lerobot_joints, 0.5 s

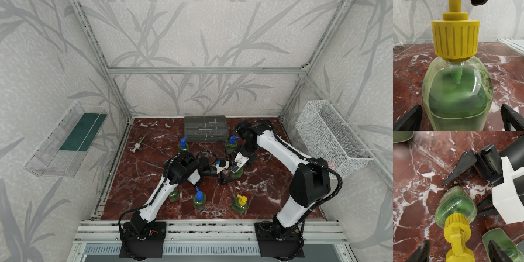R joints 23 100 85 -73 -7 -117, 286 -155 144, -3 13 -99, 63 77 9, 60. L joints -44 144 61 79 49 3, 282 -138 35, -4 -100 -4, -100 4 2, 83. Camera -115 56 886, 64 1 -77, 1 -100 -1
{"right_j1.pos": 23.4, "right_j2.pos": 99.6, "right_j3.pos": 84.6, "right_j4.pos": -73.4, "right_j5.pos": -7.5, "right_j6.pos": -117.1, "right_grip.pos": 64, "left_j1.pos": -44.2, "left_j2.pos": 143.8, "left_j3.pos": 61.2, "left_j4.pos": 78.8, "left_j5.pos": 48.6, "left_j6.pos": 3.3, "left_grip.pos": 89}

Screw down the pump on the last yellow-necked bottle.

{"right_j1.pos": 23.4, "right_j2.pos": 103.8, "right_j3.pos": 84.4, "right_j4.pos": -73.4, "right_j5.pos": -7.7, "right_j6.pos": -117.2, "right_grip.pos": 64, "left_j1.pos": -44.1, "left_j2.pos": 144.8, "left_j3.pos": 62.8, "left_j4.pos": 79.6, "left_j5.pos": 48.7, "left_j6.pos": 2.9, "left_grip.pos": 88}
